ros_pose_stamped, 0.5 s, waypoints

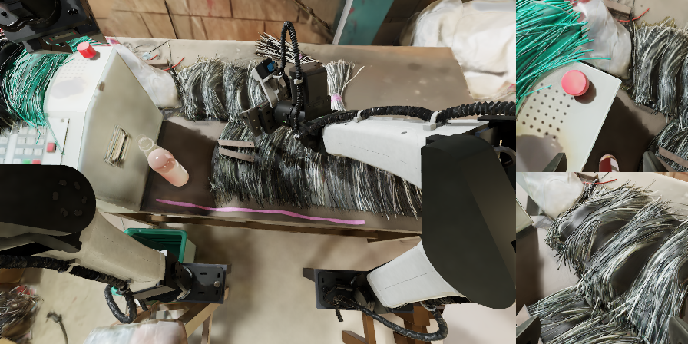R 423 44 108, 56 67 -49, 72 -69 -12, 94. L 390 334 311, 44 18 -88, 41 -91 1, 56. Camera 60 16 552, 37 4 -93, 4 -100 -3
right_pose: {position: {x: 0.4228, y: 0.0441, z: 0.1085}, orientation: {x: -0.806, y: -0.311, z: -0.442, w: 0.244}}
right_gripper: {position: 0.0940}
left_pose: {position: {x: 0.3901, y: 0.3342, z: 0.3114}, orientation: {x: -0.948, y: -0.203, z: -0.243, w: 0.044}}
left_gripper: {position: 0.0559}

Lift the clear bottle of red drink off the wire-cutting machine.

right_pose: {position: {x: 0.2944, y: 0.1568, z: 0.0886}, orientation: {x: -0.608, y: -0.439, z: -0.520, w: 0.409}}
left_pose: {position: {x: 0.4219, y: 0.3760, z: 0.2974}, orientation: {x: -0.922, y: -0.300, z: -0.235, w: 0.077}}
left_gripper: {position: 0.0549}
